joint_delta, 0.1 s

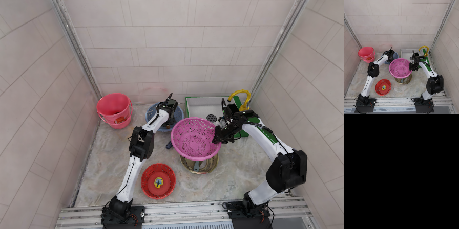R joints 12 92 81 -71 -23 22, 296 -172 176, 5 41 -91, 13 90 41, 12. L joints -26 145 130 -55 -13 -40, 531 86 43, 40 5 -92, -26 96 -6, 25. Camera -126 82 909, 65 -3 -76, -4 -100 1

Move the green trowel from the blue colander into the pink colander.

R500500500500500500488 L506419509452533532475
